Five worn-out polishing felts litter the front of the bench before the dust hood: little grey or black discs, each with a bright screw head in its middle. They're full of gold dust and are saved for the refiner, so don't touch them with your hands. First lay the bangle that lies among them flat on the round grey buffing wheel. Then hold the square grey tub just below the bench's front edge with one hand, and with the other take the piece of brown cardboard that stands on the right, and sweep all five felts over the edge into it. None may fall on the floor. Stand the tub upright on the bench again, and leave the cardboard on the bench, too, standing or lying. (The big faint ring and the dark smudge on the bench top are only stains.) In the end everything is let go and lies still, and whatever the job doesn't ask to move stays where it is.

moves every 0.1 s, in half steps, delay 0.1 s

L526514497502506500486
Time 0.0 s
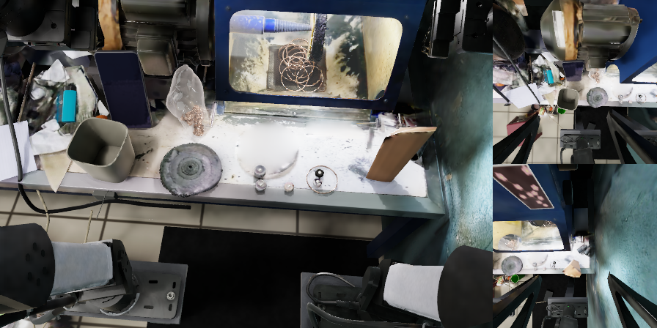C563 R568592339504588548600500491092 L442593345503589545600499495092

L553530493504512498486
L553526491504510498493
L553524487506510499500
L559526490506510499500
L568534486506512499500
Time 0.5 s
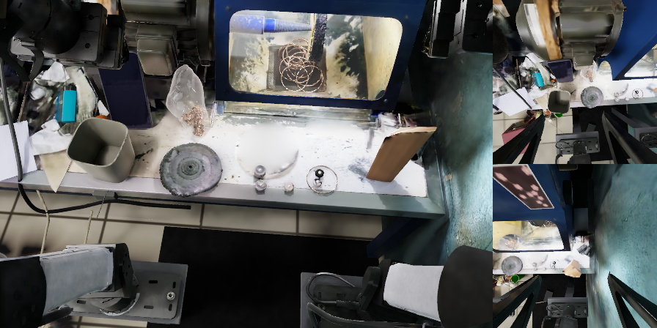C563 R568592339504588548600500491092 L452599344508588546599498485078

L569536489506510499500
L568538486506510499500
L565536488506508499500
L565536488506508499500
L565536488506508499500
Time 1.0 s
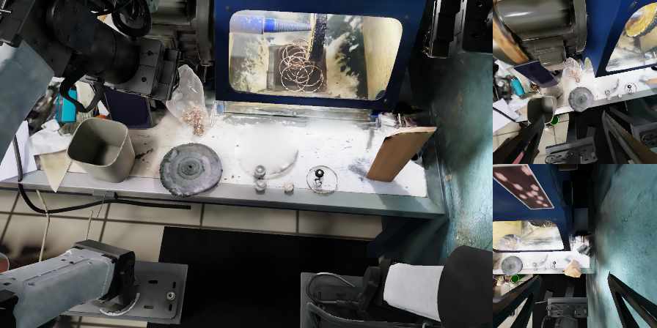C563 R568592339504588548600500491092 L468608341515587547596498472078

L563536488506508499500
L563536488506508499500
L565536488506510499500
L565536490506510499500
L565538490506510499500
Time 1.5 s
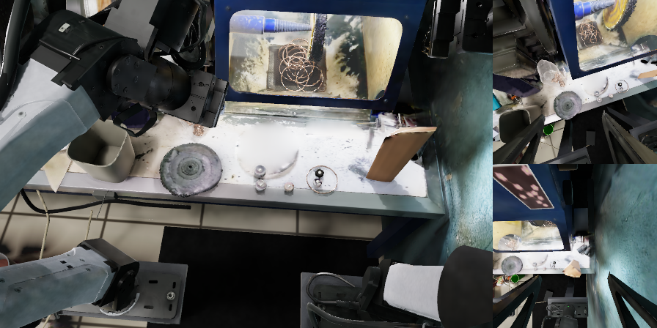C563 R568592339504588548600500491092 L484617338522585548592498461078

L565542492506510501500
L565546492504510502500
L565546492504510502500
L567546490504510500500
L565544490504510500500
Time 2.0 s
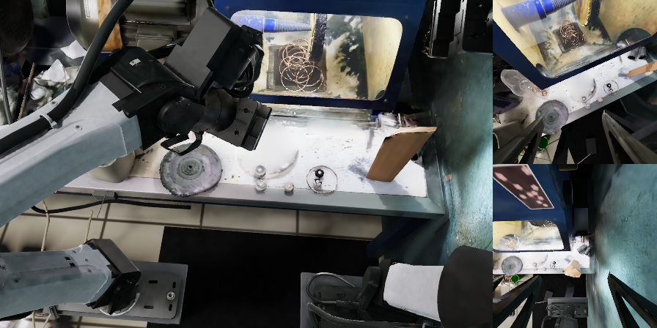C563 R568592339504588548600500491092 L500625336529582549587498451078

L563546490504510502500
L563550492504510502500
L563552492504512502500
L559556490502512504500
L559558490502512504500
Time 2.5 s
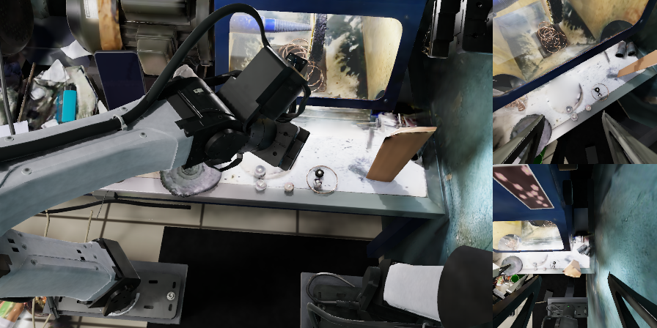C563 R568592339504588548600500491092 L515634334535580548581499442078

L557560491502512504500
L555564491500510504500
L549564491499510506500
L543560490499510506500
L533546493500508504500
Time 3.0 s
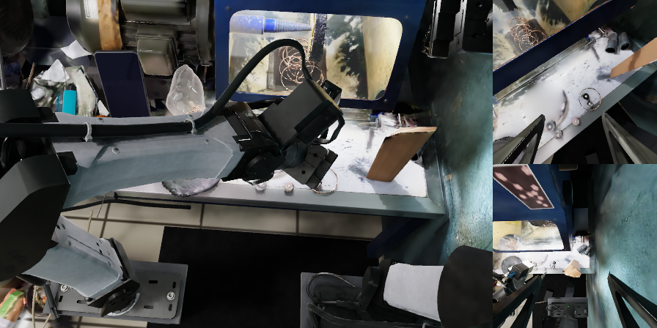C563 R568592339504588548600500491092 L527646332539581544576499435078

L527538495500506504500
L525532494500506504500
L525528494500506502500
L524520496
L522514498
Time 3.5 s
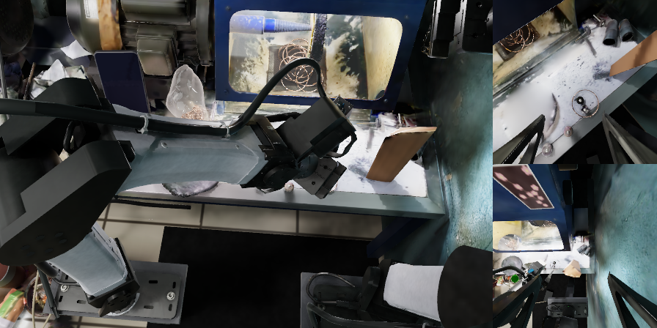C563 R568592339504588548600500491092 L532654331539582542574500432078

L520514498500504500500
L520512498
L522510498500506500500
L524506498
L522498500
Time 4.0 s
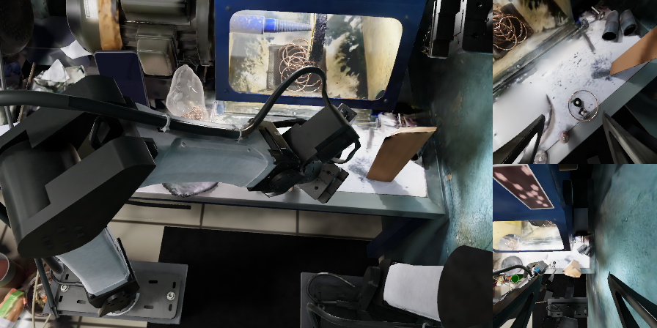C563 R568592339504588548600500491092 L533658331538583541573501431078

L522492502502504496500
L522488502503504494500
L522488502503504494500
L522490502502504496500
L518490502
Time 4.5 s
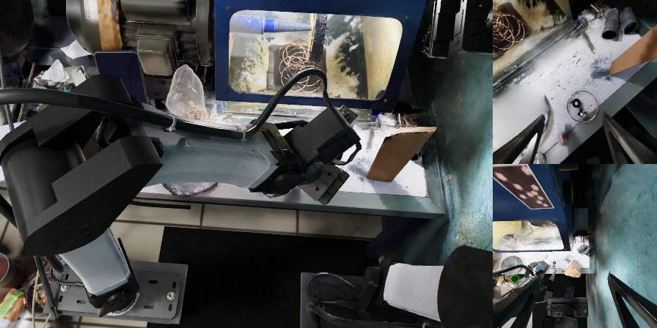C563 R568592339504588548600500491092 L534659331538583541572501431078

L514492503
L508494503
L504496500
hold
hold
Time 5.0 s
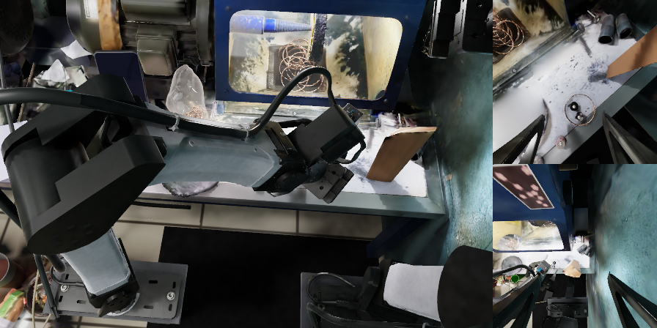C563 R568592339504588548600500491092 L536658331539582541572501430078

hold
L507516495500492500500
L513532487500484500500
L509532489500482500500
L498530500500480500500
L493524509502482498500
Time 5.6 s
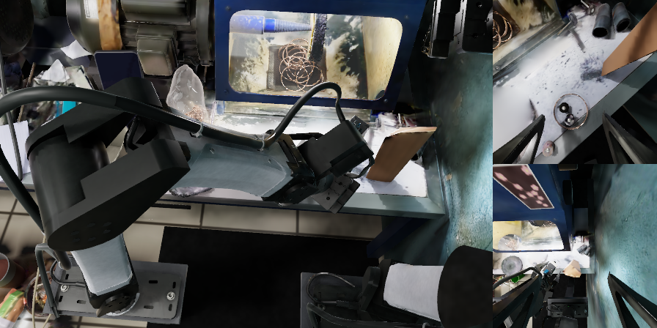C563 R568592339504588548600500491092 L539662328538583541572501431078

L489528509502486500500
L485532505500490502500
L482532502500490504500
L476534500499490506500
L474536498497492506500
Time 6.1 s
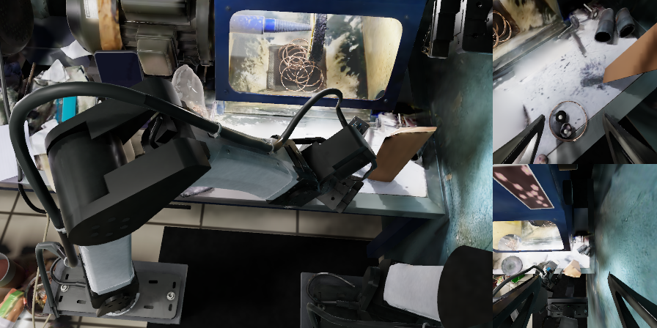C563 R568592339504588548600500491092 L541665329540581543575499433078

L472536497497492506500
L470538495497492508500
L468534495497492508500
L470528495497492506500
L470524495497492506500
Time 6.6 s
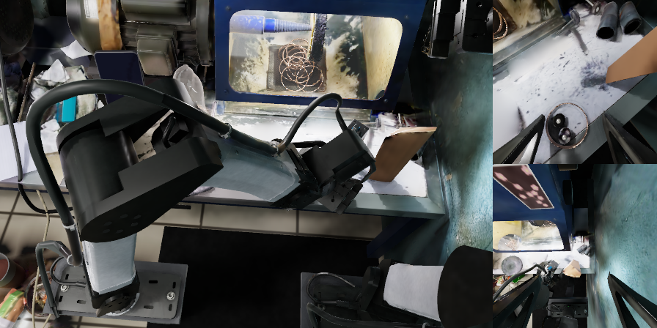C563 R568592339504588548600500491092 L542667330540581544575499434078

L470524495497492508500
L470524495497492508500
L470524495497492508500
L472522495497494506500
L476520494497496506500
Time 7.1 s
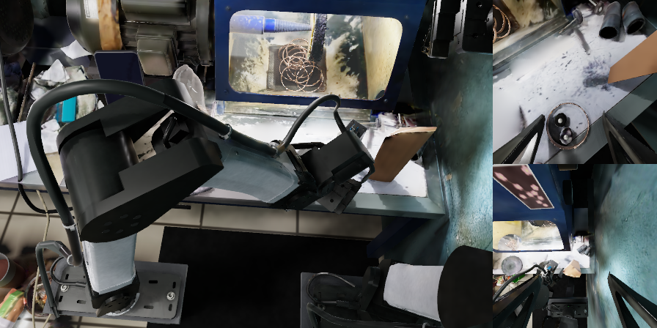C563 R568592339504588548600500491092 L541667330539580545576500435078

L479520492495498506500
L485516492495498506500
L490510495
L494508497
L494508497
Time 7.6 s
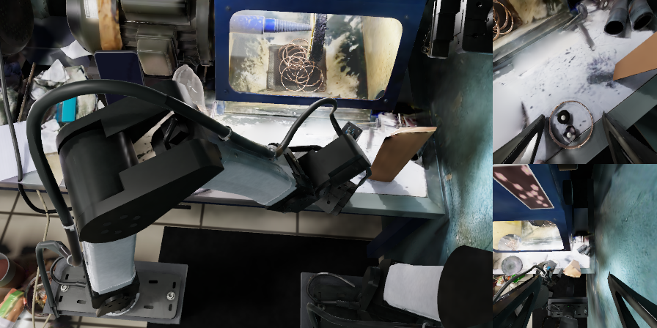C563 R568592339504588548600500491092 L539668330537581546577501436078

L494508497
L494508495
L494508495
L494508497
L494508497
L494508497
L494508497
L494508497
L494504497498500502470
L494500497498500502470
L498500496498502502486
L499500494498504502488
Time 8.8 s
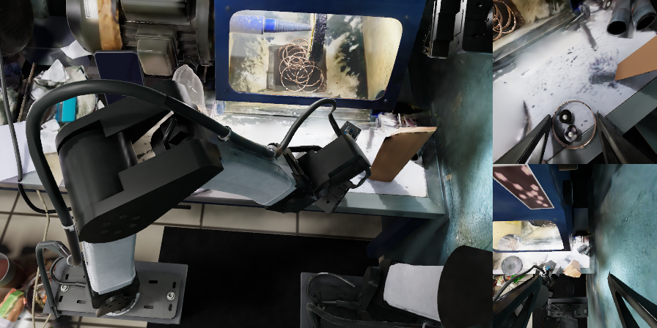C563 R568592339504588548600500491092 L539668330536581547578501437061

L498500496498504502488
L500500496498504502488
L500500496
L500500496
L500500496
L501500494
L503500494
L502500496
L502500496
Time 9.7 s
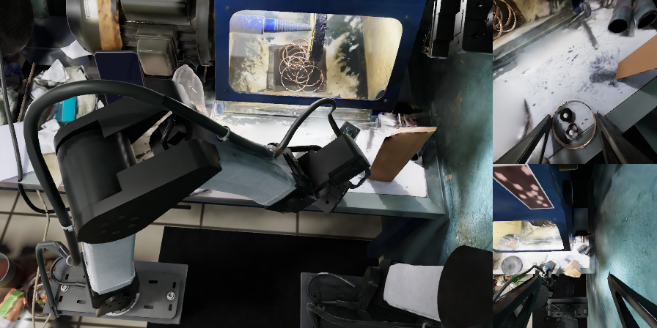C563 R568592339504588548600500491092 L538668330536581546578501437061

L504500496
L504500496
L504500498
L504500498
L510474499503502492490
L516446502505502486490
L520418506508502481490
L527390515512500475490
L506386525516496475490
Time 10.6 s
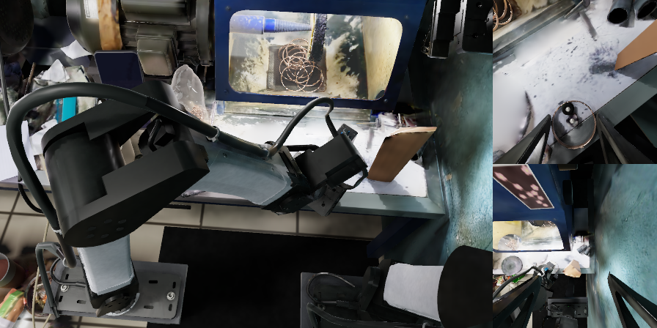C563 R568592339504588548600500491092 L536667327535584542577500436061

L477394530516494477490
L461414532516492483490
L448436535513490487490
L445446533513490489490
L437450532513490491490
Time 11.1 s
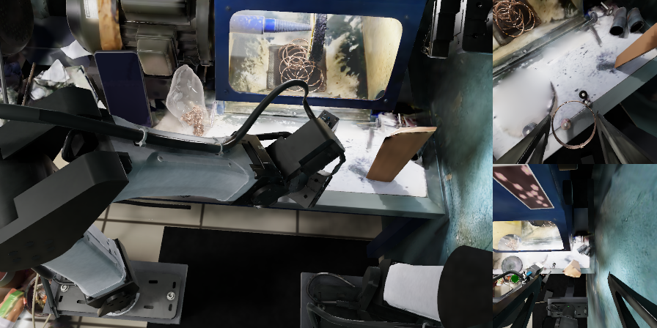C563 R568592339504588548600500491092 L526658328537582543578497438061

L437448532515492489490
L436448534515492489490
L436452534515492491490
L436454534515492491490
L436456534515494491490
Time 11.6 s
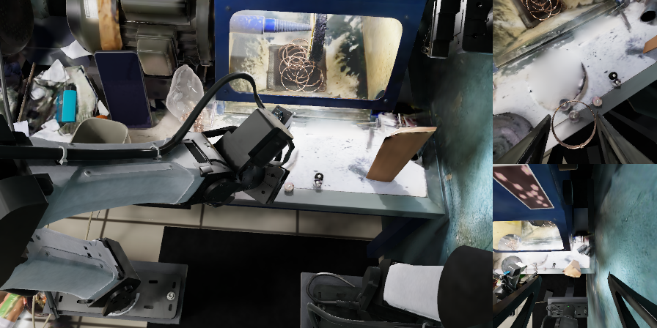C563 R568592339504588548600500491092 L508658329533584543582498443061

L435456532515494491490
L435458532517494494490
L434458534517496494490
L434460534517496496490
L432462534517498496490
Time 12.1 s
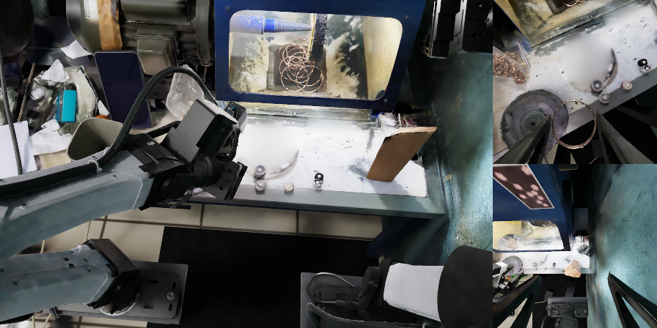C563 R568592339504588548600500491092 L490657330529585543586497448061

L432464534518498498490
L436464534518500498490
L463464533520502498490
L479478530520504498490
L487492529518504498490
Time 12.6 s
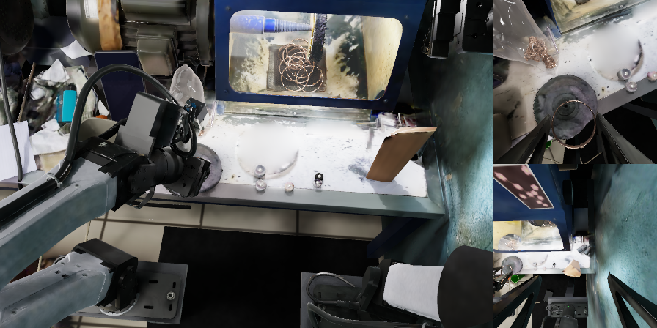C563 R568592339504588548600500491092 L476658331527586543587497452061

L485498531518502500490
L489492533518500500490
L495490534518500500490
L499488534520498500490
L501488534518498500490
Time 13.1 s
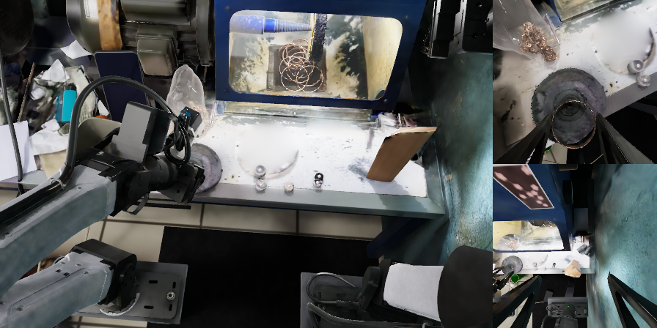C563 R568592339504588548600500491092 L474663330528586543587496450061

L499486534518498500490
L499488534518498500490
L497492530516496500490
L498492526514496501490
L496488524512496501490
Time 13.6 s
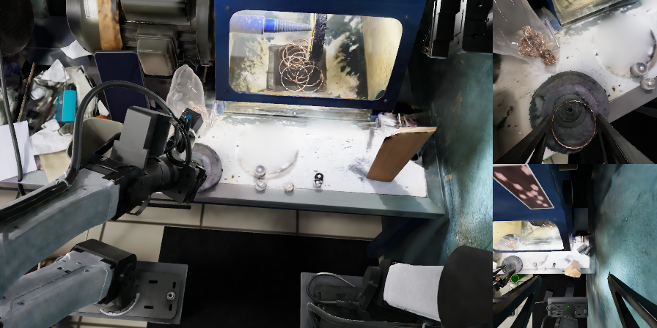C563 R568592339504588548600500491092 L474664332530584546586497449061

L496488522510496501490
L496488522510496501490
L496488522510496501490
L496488522510496501490
L494488518510496503490
L494488516508496503490
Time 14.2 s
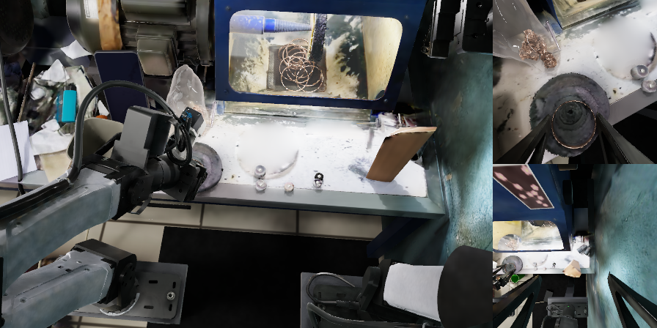C563 R568592339504588548600500491092 L474664333530583547586498449061

L493492513506496503490
L495492512506498503490
L495492510
L497494506
L499494506
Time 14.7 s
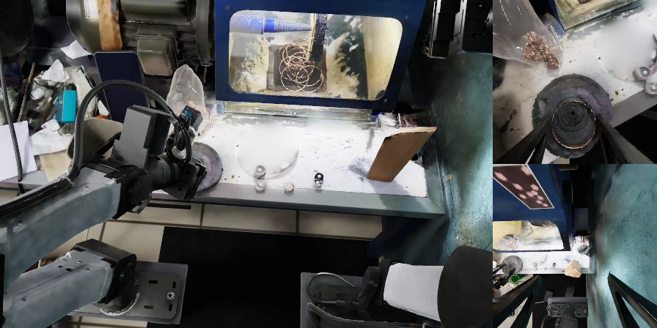C563 R568592339504588548600500491092 L474664334529583548587499450061

L502494504
L502494504
L504494502
L504494502
L504494502
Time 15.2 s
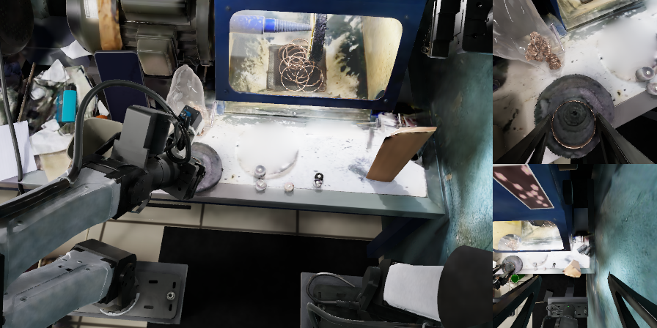C563 R568592339504588548600500491092 L474664334528583549587500450061

L504496502
L504496502
L502498502
L502498502
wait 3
R498508498498488498473 L500498502500500500515
R498514498496478496473 L500498500500500500515
R494522497495464493487 L503478508500498500510
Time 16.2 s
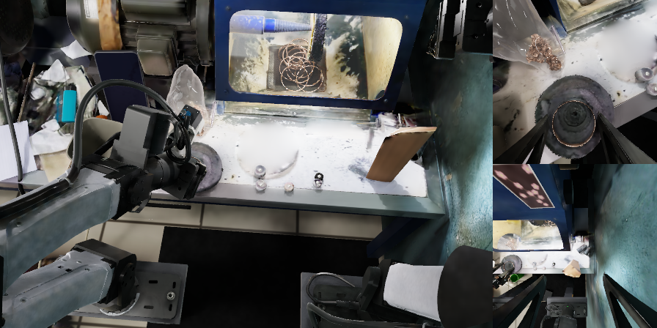C563 R568592339504588547600499493072 L474664334528582550587500450069

R492526497493456491500 L504458517
R490528497493454493500 L498428516506494499500
R490526497495456493500 L493408511510490497500
R490524497494460495500 L488406503510488497500
R490522497494462495500 L473412507510484499500
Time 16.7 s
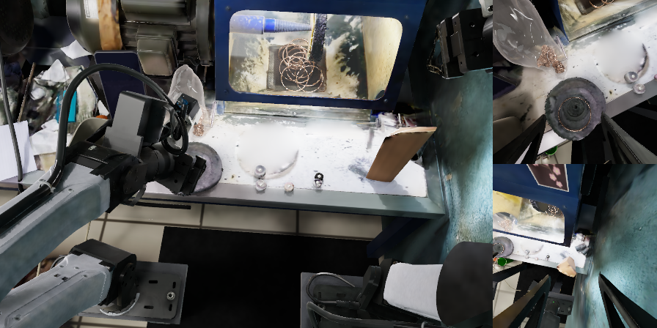C563 R568596338499590544598493516065 L473654334527583550587501451074

R490524497494462495500 L457420510510480499500
R490524497494464497500 L449428511510478499500
R490524495494464497500 L438446516512478499500
R490522495494464497500 L428466521512482501500
R490524495494464497500 L422480519510484501500
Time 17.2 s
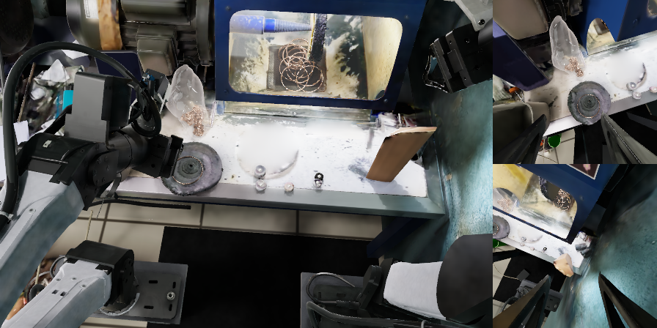C563 R567600337495592540592489537065 L462641336518579559594504465074

R490524497494460497500 L426486515508490501500
R490526495494460497500 L436486516508496499500
R490522497494464497500 L454488516508500499500
R490524495494462497500 L483490510506506497500
R490528495494456497500 L503492506504510496500
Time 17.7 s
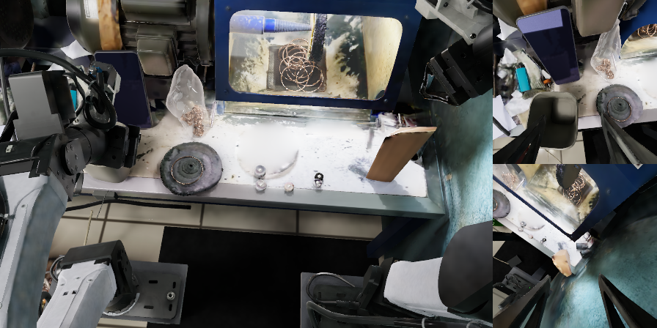C563 R567604336491593534581487557065 L445639338507576565597509479074

R489532493492452495500 L512492505502508496500
R489532493492450495500 L510492505503506494500
R489532493492448495500 L510494505501506494500
R489530493493448493500 L510494505501504494500
R488524495494462497500 L506492505
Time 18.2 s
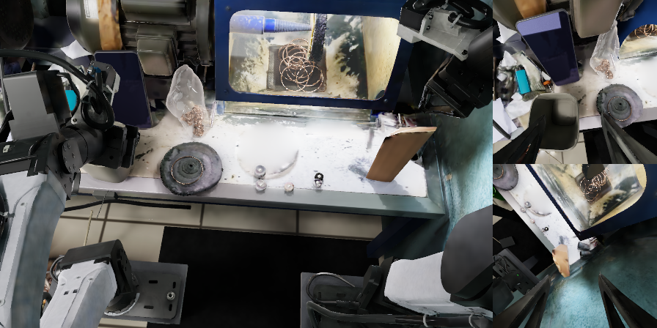C563 R566610334488596527561486578065 L446639339509576565597508477074

R490520495494466497500 L504492504
R490520495494466497500 L502494502
R490524495492464495500
R492520495494474497500
R493520493492474495500
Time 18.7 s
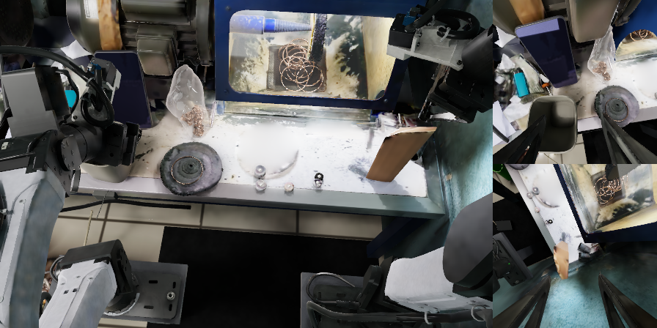C563 R566613334486597522544486589065 L446638339511575565597507475074

R493520491492472495500
R495522493492474495500
R496516496494482497500
R496512496496488500500
R494508495496494500500
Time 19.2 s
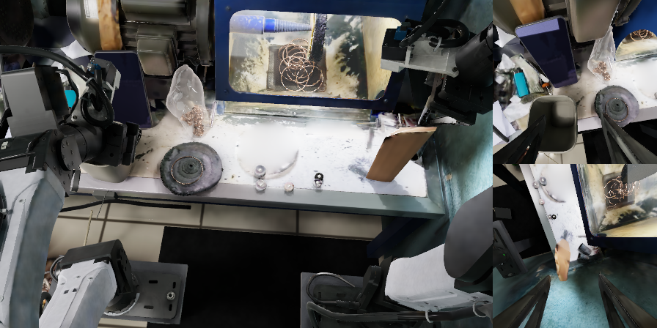C563 R566615334486597518531487594065 L446638339511575565597507475074

R494508495496496502500
R494506495
R494506495
R496506498
R496504498
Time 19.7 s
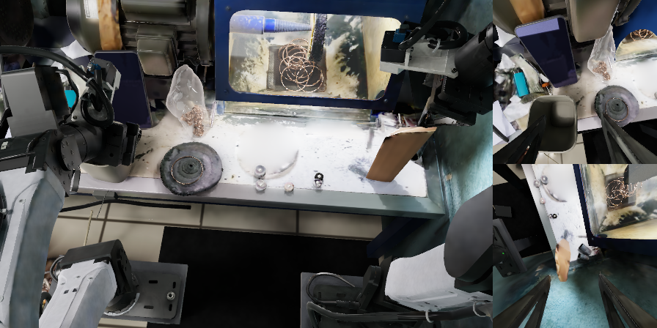C563 R566616333486597518530487595065 L446638339511575565597507475074

R498502498
hold
hold
hold
R491514493496494500494 L500518502500500500460
R481530486494488499494 L500534504500498500460
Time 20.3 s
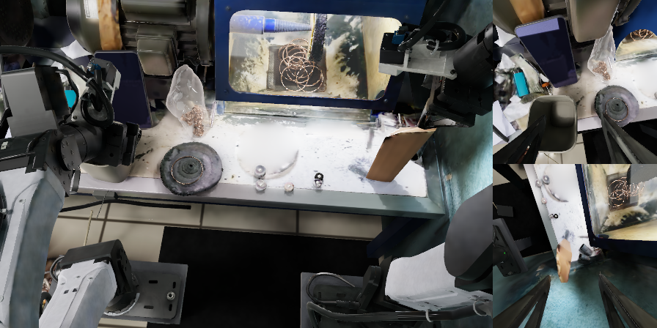C563 R565616333486598516529489595064 L446638339511575565597507475064

R483548486492488499500 L500552502500498500481
R495554493494494497500 L503574490492498499500
R502532500 L503564486490498499500
R504530500498500496500 L503558486492498501500
R506530505498500496500 L501554490494496501500
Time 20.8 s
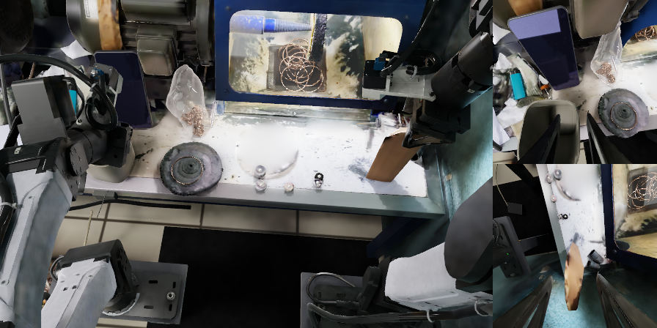C563 R562626330483598507524497597060 L446643342511573568597507477034

R506534503 L503558486492498501500
R506524505 L506552484490498501500
R506522505498500498500 L506540484492500501500
R506520505 L503530486494500501500
R506520505498500498500 L503528486
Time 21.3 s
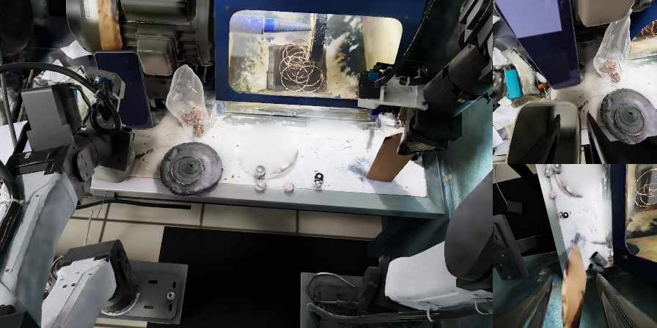C563 R562632330483598505523499597060 L445647342509573568597507479034

R506518505 L505528486
R505518507500500496500 L505530486
R506518505498500496500 L503522488
R506516505 L501512492
R507512507 L500504498
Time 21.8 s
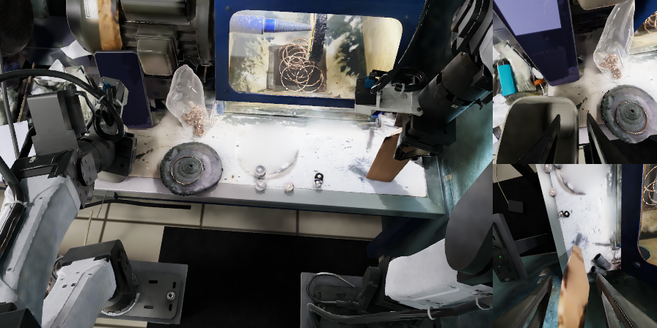C563 R562636329483599502523502597060 L446650341509575566597507478034

R505506507
R505502507
R505500507
R505500507
R505502507
R506500505
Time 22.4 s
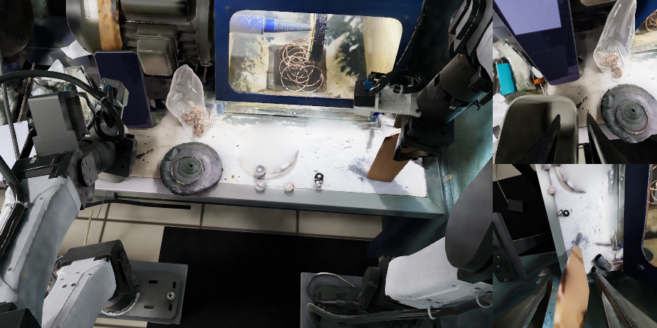C563 R562637330484599502523502597060 L446651340509575566597507478034

hold
hold
hold
hold
R500500500500502500460 L502500500500500500466
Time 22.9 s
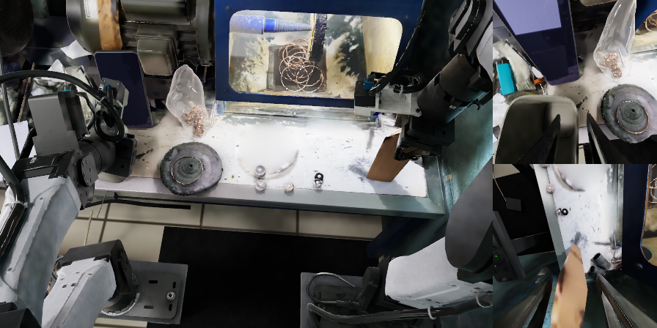C563 R563637330485599503523501597060 L446651341509575566597507478034

R500500500500502502460 L502500500500500500466
R500500500500502502461 L500500500500500500489
R500500500500502502477
R500500500500502502478
R498500500500500502478
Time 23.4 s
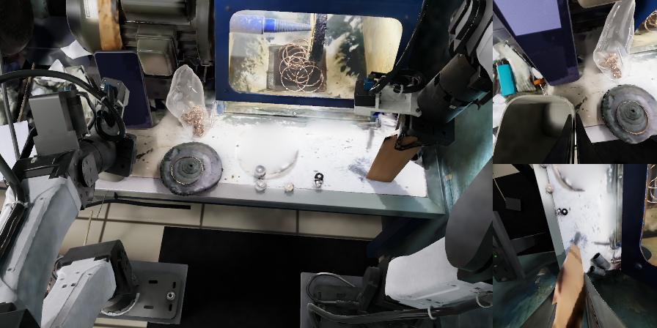C563 R563637330485599503523501597022 L446650341509575566597508478004

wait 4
L499472506
L499444512
L516426506502512500497
L532412505510522501497
L555430495512538499497
L569442491516548500497
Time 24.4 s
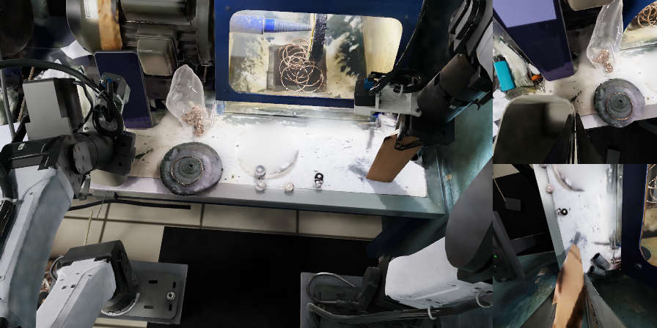C563 R563637330485599503523501597022 L448646337513580559596504474004

L578458485516556500497
L580462482514558499497
L581466478514558499497
L583468476512558499497
L583468474512558497497
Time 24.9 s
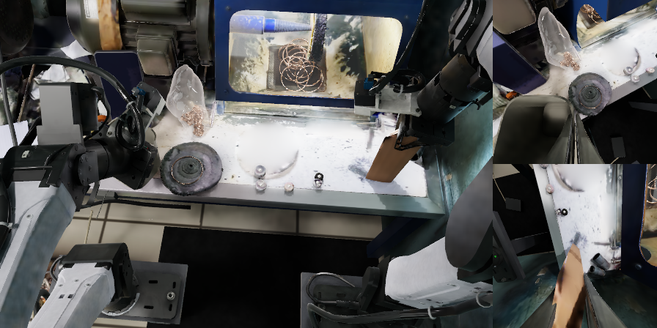C563 R563637330484599503523501597022 L462643331532578554583504445004

L583470468510556497497
L586468464513554495497
L586470462511550493497
L567472470509538493497
R498480502 L566478466507534495497
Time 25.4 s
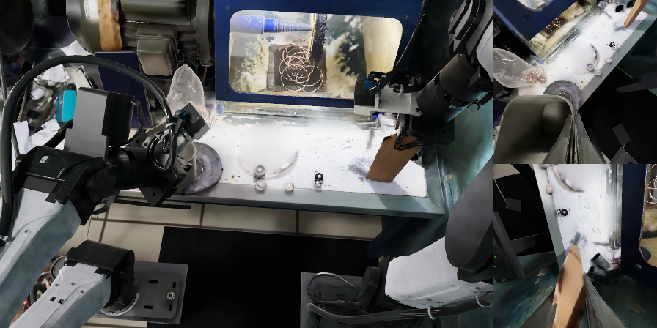C563 R563637330484599503523501597022 L478642322549577541559505420004

R498460502 L570478461505534492497
R499446506 L570480459503530492497
R478446518519500494490 L566484460503526492497
R452458519527500493490 L566488458501524494497
R434462514531502493490 L565492456498524496497
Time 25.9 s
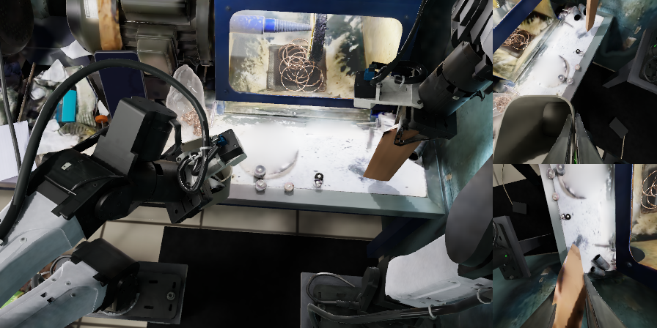C563 R560632331482598502521502598022 L492640312561575527536504407004

R425468507533506495490 L565498456498524498497
R423480507531508495490 L567498456498524498497
R423486505528510497490 L567498456498522498497
R436494502520512496490 L567502456496522498497
R450498501517514494490 L568502458496522496497
